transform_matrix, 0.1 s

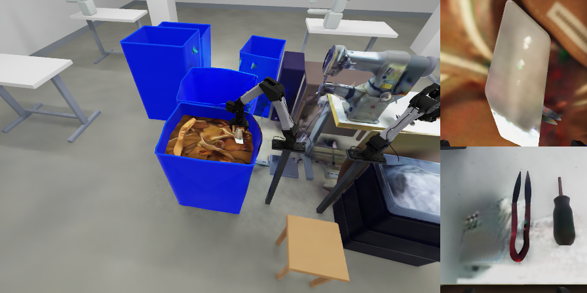R 307 -560 105, 63 1 -77, 0 -100 -2, 59. L 140 569 -45, 0 0 -100, 20 -98 0, 89. Camera -918 494 951, 65 13 -74, 19 -98 -1
right matrix: 0.775 -0.002 0.632 0.307 -0.014 -1.000 0.014 -0.560 0.632 -0.019 -0.775 0.105; gripper: 0.059
left matrix: 0.980 0.199 0.000 0.140 0.199 -0.980 -0.002 0.569 -0.001 0.002 -1.000 -0.045; gripper: 0.089

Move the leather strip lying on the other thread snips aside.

right matrix: 0.778 -0.001 0.629 0.307 -0.014 -1.000 0.015 -0.561 0.629 -0.020 -0.777 0.103; gripper: 0.060
left matrix: 0.980 0.199 0.000 0.143 0.199 -0.980 -0.001 0.569 0.000 0.001 -1.000 -0.052; gripper: 0.090
